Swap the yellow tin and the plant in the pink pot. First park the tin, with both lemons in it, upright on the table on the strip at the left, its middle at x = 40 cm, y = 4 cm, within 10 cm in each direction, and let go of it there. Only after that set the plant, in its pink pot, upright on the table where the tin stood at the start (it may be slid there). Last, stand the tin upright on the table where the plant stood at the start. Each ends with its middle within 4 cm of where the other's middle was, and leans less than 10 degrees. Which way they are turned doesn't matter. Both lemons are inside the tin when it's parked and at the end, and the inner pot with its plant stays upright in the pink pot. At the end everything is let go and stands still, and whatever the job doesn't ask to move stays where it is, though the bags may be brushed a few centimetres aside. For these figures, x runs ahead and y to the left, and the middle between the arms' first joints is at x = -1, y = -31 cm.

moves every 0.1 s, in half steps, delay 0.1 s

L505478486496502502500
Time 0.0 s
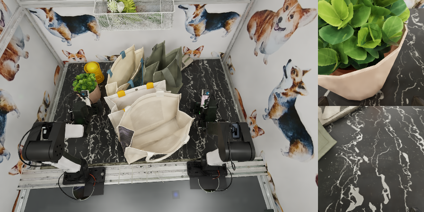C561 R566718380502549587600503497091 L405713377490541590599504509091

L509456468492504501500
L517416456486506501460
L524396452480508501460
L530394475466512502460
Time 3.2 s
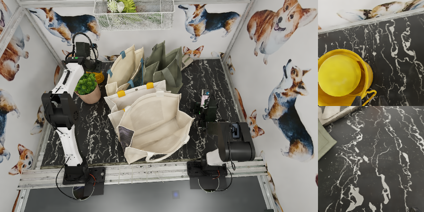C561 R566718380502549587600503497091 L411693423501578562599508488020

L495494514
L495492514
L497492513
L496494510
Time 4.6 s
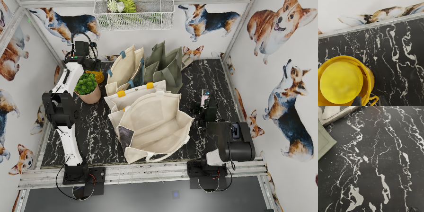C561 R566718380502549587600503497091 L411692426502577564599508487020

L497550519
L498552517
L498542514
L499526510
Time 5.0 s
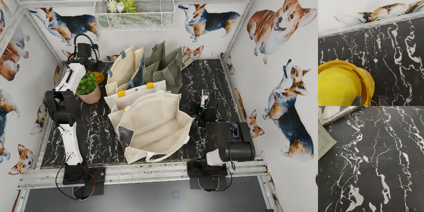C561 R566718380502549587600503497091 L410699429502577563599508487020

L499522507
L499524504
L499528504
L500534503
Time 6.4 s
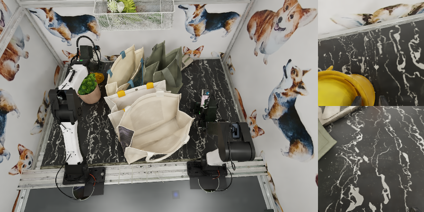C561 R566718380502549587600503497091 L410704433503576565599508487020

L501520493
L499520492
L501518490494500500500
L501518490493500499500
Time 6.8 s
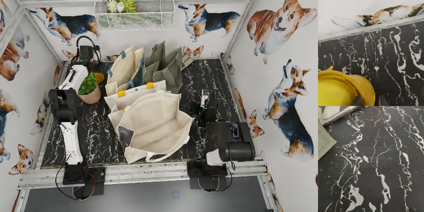C561 R566718380502549587600503497091 L410704433502575566599508487020

L501518487493500499500
L501518487492500501500
L501518487492500501500
L501518487492500501500
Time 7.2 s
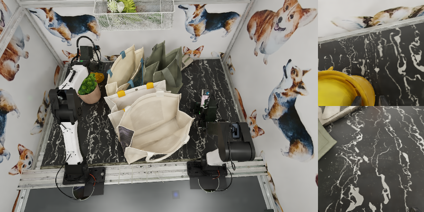C561 R566718380502549587600503497091 L410704434502574567599509487020

L498516487493500499500
L498516490493500499493
L498514493493500499493
L498514493493500499500
L500514494493500499500
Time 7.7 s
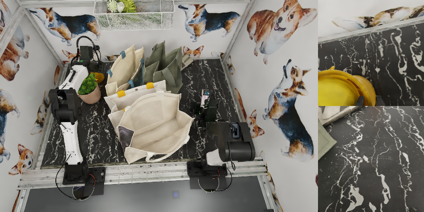C561 R566718380502549587600503497091 L410704434502574567599509487014

L500514494493500499500
L500514494493500499500
L500514494493500499500
L500514494493500499500
L501512496
L501512496
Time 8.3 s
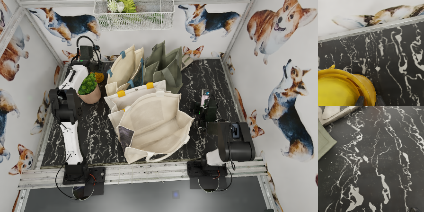C561 R566718380502549587600503497091 L410704433502575566599509487014

L501512496
L500506500
L501506501
L501506501
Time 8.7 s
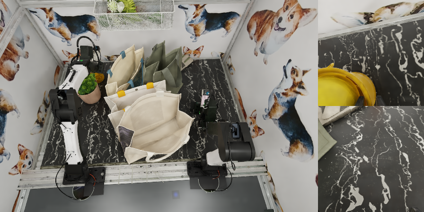C561 R566718380502549587600503497091 L410705433502576565599509487014

L501506501
L501506501
L501506501
L501506501
L500504500
L501506501
L503506500
L503510500
L503514500
L504514501
L503514500
L503514500
L503514500
L503514500500500497486
L503514500499500499486
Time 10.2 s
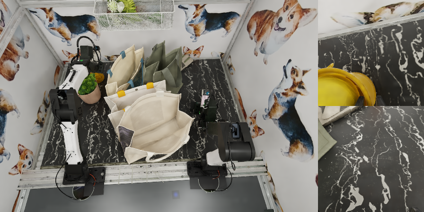C561 R566718380502549587600503497091 L410705433502576565599509487012

L506514500499502499491
L506514500499502499491
L506514500499500499491
L506514500
L506514500
L503514500
L503514500
L504514498
L506514500
L506516500
L506516500
L503514500
L503514500
L503514500
L506516500
L506514500
L504502498
L501488499
L501472499
L500456497
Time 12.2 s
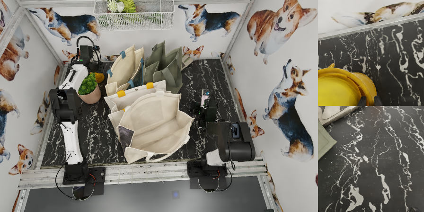C561 R566718380502549587600503497091 L410705433502577564599509487010

L500440494
L498426496
L497428500508500499491
L496432504513500501491
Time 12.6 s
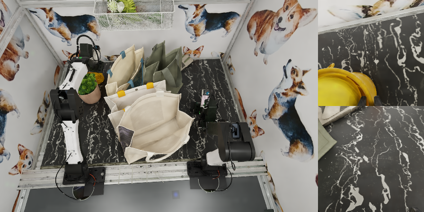C561 R566718380502549587600503497091 L410704431502581559599507486010

L495434512517500502491
L495432514518500500491
L495432514518500500491
L495432514518500500491
L495432514518500500491
L497436513517500502491
L497438513517500502491
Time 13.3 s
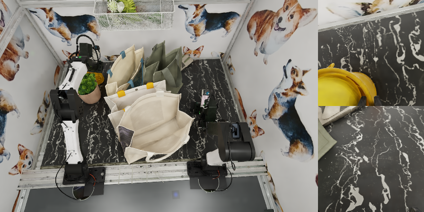C561 R566718380502549587600503497091 L410704431503582558599506486009

L498438514517500502491
L498440517517500502491
L498444520519500503491
L498456520517500502491
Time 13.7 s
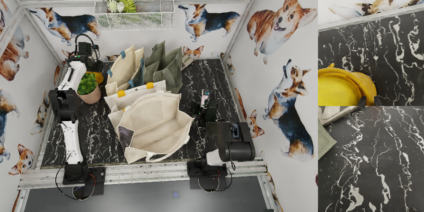C561 R566718380502549587600503497091 L410701430503581558599506486009

L500474516511500502491
L499492513507500501491
L498504509
L499508504
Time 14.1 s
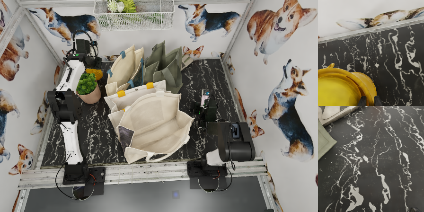C561 R566718380502549587600503497091 L410695432503577563599507487009

L497510503
L499510501
L500512500
L499512499
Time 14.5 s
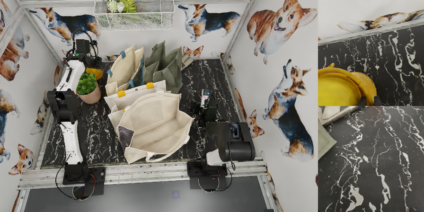C561 R566718380502549587600503497091 L410695432503577564599507487009

L499512499
L500512500
L499512499
L499512499
L481504494
L464498489
L439492481
L425486473497502500491
L447486475
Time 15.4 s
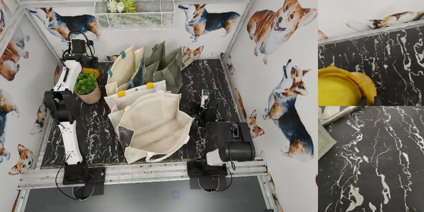C561 R566718380502549587600503497091 L402695432501577564599508488009

L453484469499508499491
L455478463500510497491
L457476464500512497491
L447468461503510497491
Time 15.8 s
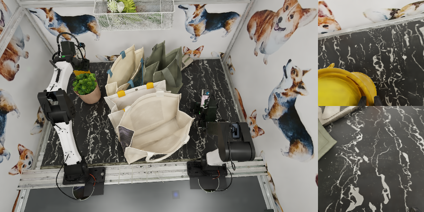C561 R566718380502549587600503497091 L392697429501578562599508488009

L439468454504510498491
L450470451503510497491
L458468444504512498491
L469470438505512497491
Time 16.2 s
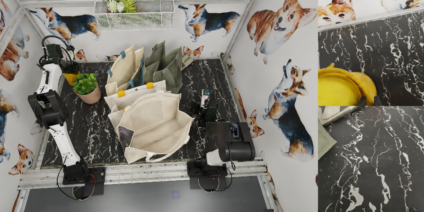C561 R566718380502549587600503497091 L378696422502579561599508488009

L479472436505514497491
L489470431507514498491
L495468427508514499491
L503472428508512499491
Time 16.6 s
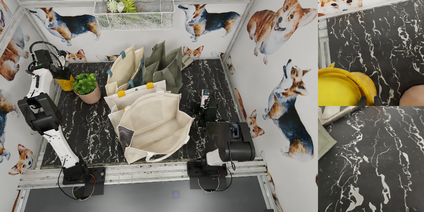C561 R566718380502549587600503497091 L371696411503580561599507485009

L510472426510512498491
L514474424510512498491
L517478427508512497491
L524480425508512497491
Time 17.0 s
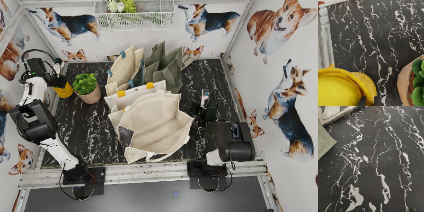C561 R566718380502549587600503497091 L370695397505579561598507483009

L531484423508512497491
L534488431505512497491
L544490435505510497491
L551494436505510497491
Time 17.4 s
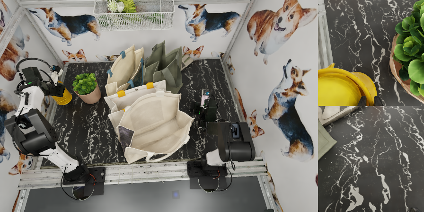C561 R566718380502549587600503497091 L371695386506579561598508481009

L550500443504508496491
L553500449504508496491
L554502454505508494491
L548504467504506496491
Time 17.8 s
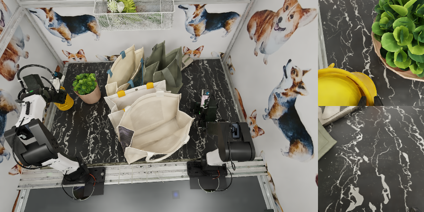C561 R566718380502549587600503497091 L377695375506578562598509480009

L542506473502506494491
L538510481504506496491
L537522479502504494491
L534528479502504494491
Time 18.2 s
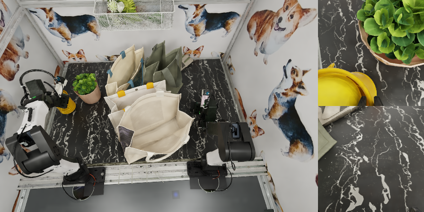C561 R566718380502549587600503497091 L380697371506578563597509479009

L528518490502504494491
L521514494504504496491
L520510499504502496491
L520514499504502496491
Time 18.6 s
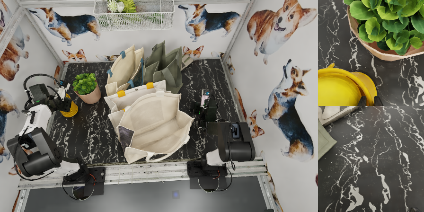C561 R566718380502549587600503497091 L382701369507578562597509478009

L520514496502502494491
L518514497502502494491
L517514496502502494491
L517516496502502494491
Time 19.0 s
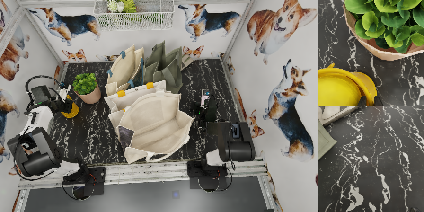C561 R566718380502549587600503497091 L382703368507577563597509478009

L518512495501502493491
L518508497500502494491
L517504499501504493491
L517504496500502494491
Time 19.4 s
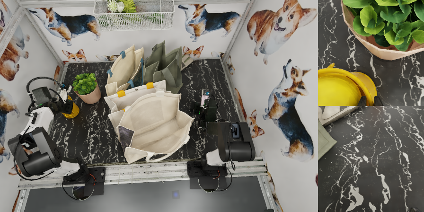C561 R566718380502549587600503497091 L382704368506577563597510478009

L518504497500502494491
L518504497500502494491
L517504496500502494491
L512504495500502494491
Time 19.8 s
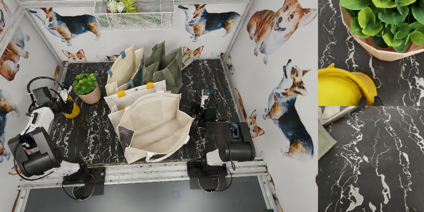C561 R566718380502549587600503497091 L383704368507577564597509478009

L510504495
L508504497
L507504495
L505504497
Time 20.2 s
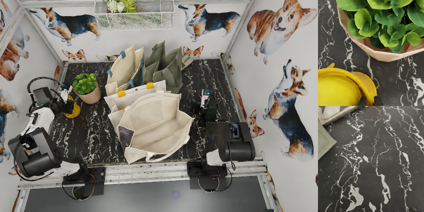C561 R566718380502549587600503497091 L384704368508576564597508478009

L504504496
L503504497
L503504497
L503504497
L503504497
L503504497
L503504497
L503504497
L503504497
L503504497
L503504497499500499514
L503504497499500499508
L500502497499500499505
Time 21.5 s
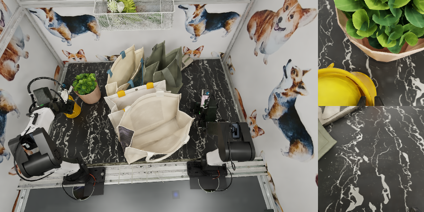C561 R566718380502549587600503497091 L384704368509576564597508478010

L494502498
L494502498
L494502498
L496502499
L499496499
L500490500
L500478500
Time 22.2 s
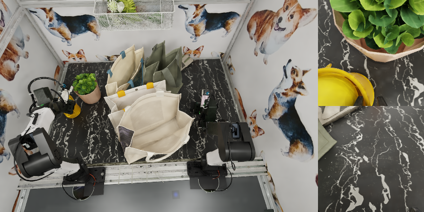C561 R566718380502549587600503497091 L385704368510576564597507477016

L497466500
L495446503
L493430507
L496406510506500505500
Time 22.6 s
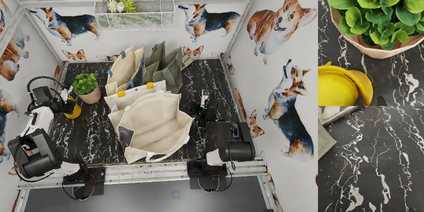C561 R566718380502549587600503497091 L386702367511578561597504477016

L501392508506500505500
L524406518507510504500
L549428530509522502500
L553458528506524500500
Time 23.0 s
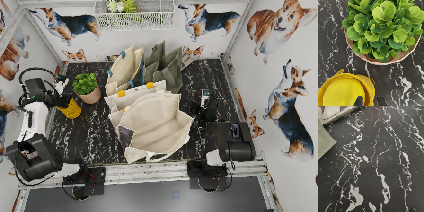C561 R566718380502549587600503497091 L387689369512577563597506475016

L556474536506528500500
L552484544508528499500
L553490549510528501500
L536488540510520501500
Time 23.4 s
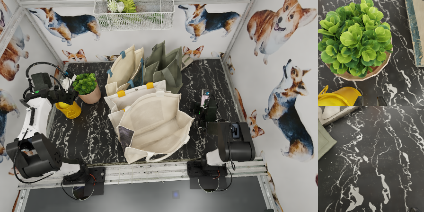C561 R566718380502549587600503497091 L397687372522576561592504462016

L525482541513518503500
L520480544516516503500
L521482545516518503500
L521484543516516503500
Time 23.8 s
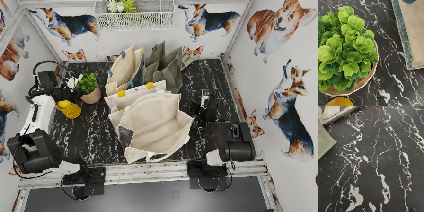C561 R566718380502549587600503497091 L403688375528576558589502454016

L515482540514514505500
L508478536514510505500
L508478536514510505500
L508480536514510505500
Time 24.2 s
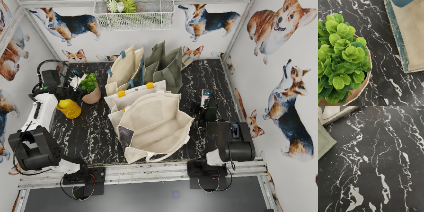C561 R566718380502549587600503497091 L406689377532575557586502449016

L511484536516512503500
L509484538516510503500
L505482534513508503500
L502482531513506503500
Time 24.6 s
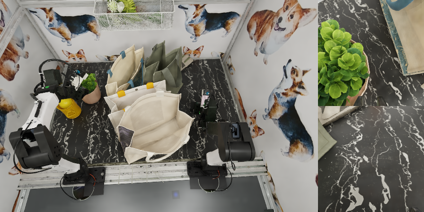C561 R566718380502549587600503497091 L407689378534575557584503446016

L499482528513504503500
L497480527513504503500
L499482526512504505500
L499482526510504504500
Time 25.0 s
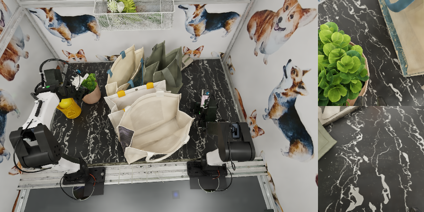C561 R566718380502549587600503497091 L408689379534574558584503446016

L499484523510504504500
L497488516509502502500
L499494507
hold
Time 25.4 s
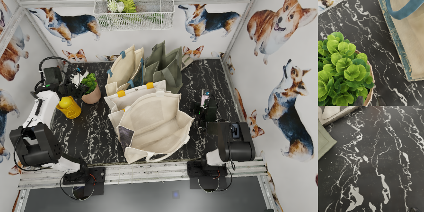C561 R566718380502549587600503497091 L408687382534572560583507445016

hold
hold
hold
L506524508
L513546519
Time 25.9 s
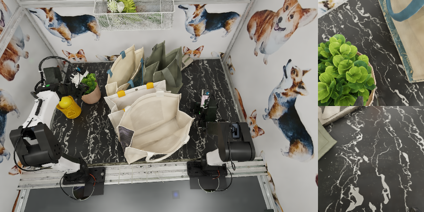C561 R566718380502549587600503497091 L408687382534571561583508445016

L512548516
L509560514493498499500
L504552514496494499500
L504550514497494500500
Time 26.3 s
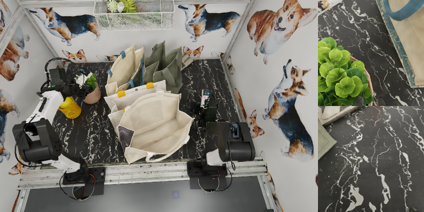C561 R566718380502549587600503497091 L410692385536571560581508442016

L502542507496494502500
L498538506496492502500
L495534506497492503500
L495538506496492502500
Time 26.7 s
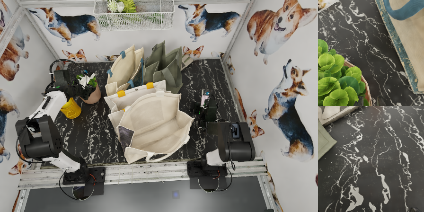C561 R566718380502549587600503497091 L412696387537570561581508442016

L495540503495492503500
L495536503495492503500
L494536500495492503500
L494536500493492502500
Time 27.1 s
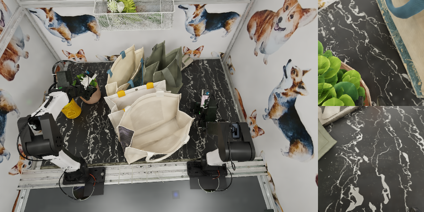C561 R566718380502549587600503497091 L413699389537570561581508442016

L494534498493492502500
L493530496493492502500
L493524493493494502500
L493522493493494502500
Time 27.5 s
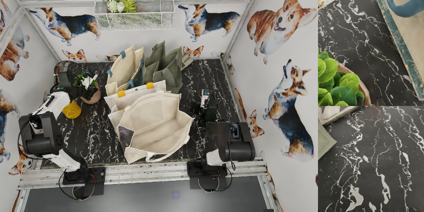C561 R566718380502549587600503497091 L413701389537570561581508442016

L491522492493494502500
L491522492493494502500
L493520493494494500500
L493514496496494502500
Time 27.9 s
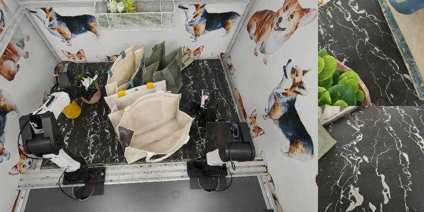C561 R566718380502549587600503497091 L413702389536571561582507443016

L496506499
hold
hold
hold
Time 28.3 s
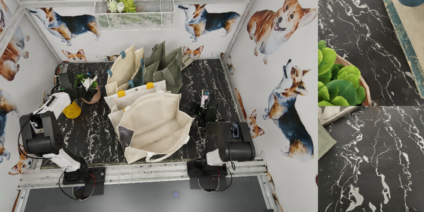C561 R566718380502549587600503497091 L412704389534572560583507445016

hold
hold
L501500499500502500484
L501500499500502500484
L501500499500502500493
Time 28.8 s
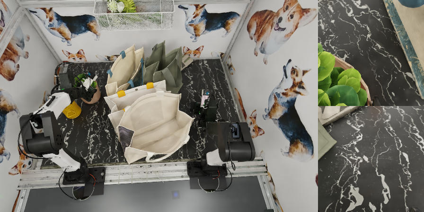C561 R566718380502549587600503497091 L412704389534572561583507445007

L501500499500502500493
L501500499500502500493
L501480499
L501458501
L501434517
